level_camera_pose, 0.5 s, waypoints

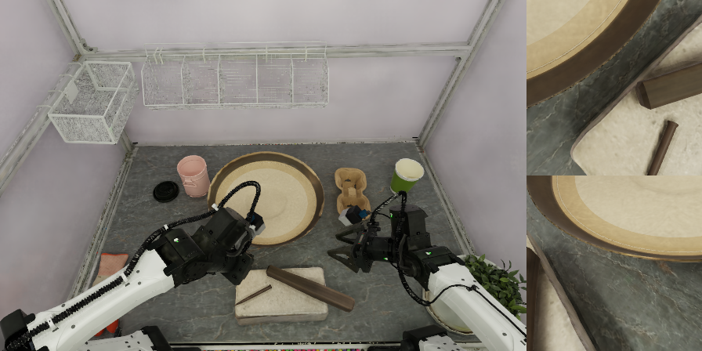R 172 714 353, -78 51 35, 50 19 84, 56. L -55 693 303, 38 87 32, 75 -9 -65, 27. Camera 877, -1 78 63, 100 2 0
R543679338422551535550519584056 L486673326538587532575491435027

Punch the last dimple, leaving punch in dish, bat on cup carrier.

R538682321422547542546497589057 L492679316524596514545502411027
